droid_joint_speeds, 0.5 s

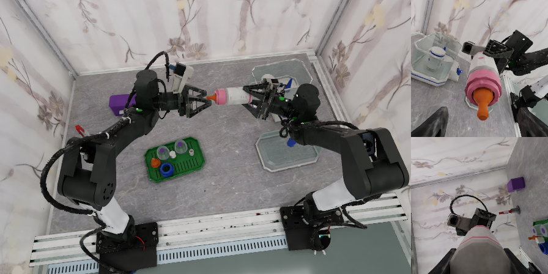R joints 9 88 36 53 -55 102, 359 -123 238, 47 88 0, -17 9 -98, 52. L joints -23 101 63 24 66 -18, 355 5 250, 5 -99 -11, -86 -10 50, 76. Camera -108 42 872, 46 -3 -89, -11 -99 -2

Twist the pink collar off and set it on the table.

[0.00, 0.00, 0.00, 0.00, 0.00, 0.00, 0.58, -0.09, 0.07, 0.06, 0.05, -0.09, -0.04, 0.21]
